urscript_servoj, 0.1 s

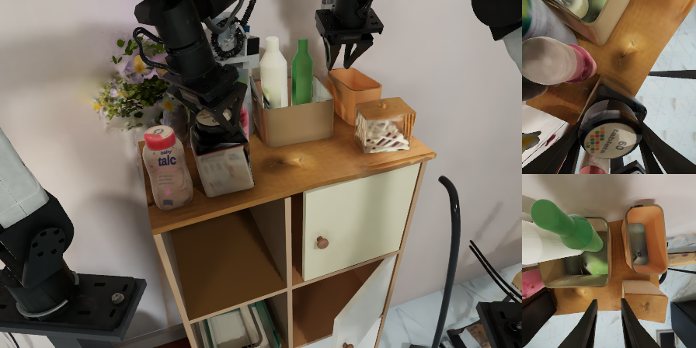R joints 30 131 131 -72 1 13, 445 -54 156, 26 13 -96, 30 -95 -5, 30. L joints -32 86 66 -54 0 5, 269 142 132, 22 -15 -96, -60 -80 -2, 68. Camera -239 -7 410, 79 13 -60, 12 -99 -6
servoj([0.5244, 2.2949, 2.2827, -1.2566, 0.0207, 0.2276]) # right
rq_move(174) # right
servoj([-0.5593, 1.5058, 1.1436, -0.9394, 0.0038, 0.0848]) # left
rq_move(72) # left

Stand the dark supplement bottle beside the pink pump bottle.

servoj([0.5293, 2.3000, 2.2852, -1.2619, 0.0212, 0.2319]) # right
rq_move(175) # right
servoj([-0.5611, 1.5176, 1.1142, -0.9226, 0.0241, 0.1035]) # left
rq_move(88) # left
